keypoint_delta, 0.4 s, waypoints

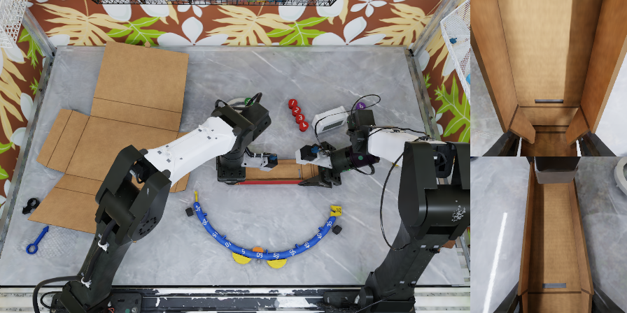R 182 841 336, -74 67 -1, -1 0 100, 60. L -9 838 333, -4 100 0, 2 0 -100, 52. Camera 854, 0 91 41, 100 0 0

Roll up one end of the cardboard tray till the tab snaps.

R501503498505507506505506497 L502488500506500503506501494
